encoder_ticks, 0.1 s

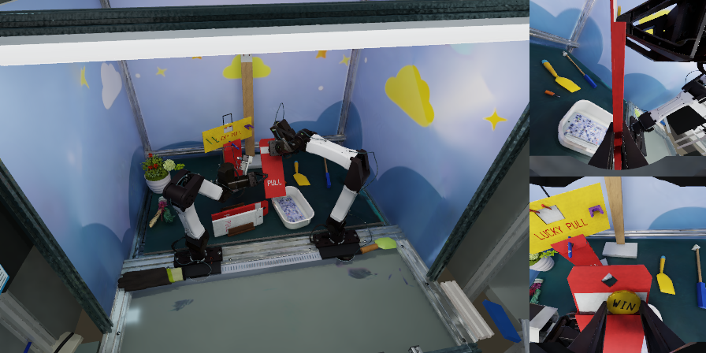R joints 47 80 85 -47 26 30, 309 -75 312, 78 18 -60, 14 -98 -12, 44. L joints -39 82 30 49 39 -38, 235 -20 222, 21 -98 -3, -75 -18 63, 9. Camera -795 143 1051, 77 -12 -62, -15 -99 0
2577,2955,3015,1508,2340,2390,44,1609,2979,2392,2605,2497,1611,9

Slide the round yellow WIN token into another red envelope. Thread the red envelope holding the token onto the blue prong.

2579,2956,3014,1508,2340,2386,0,1609,2979,2392,2605,2496,1611,0
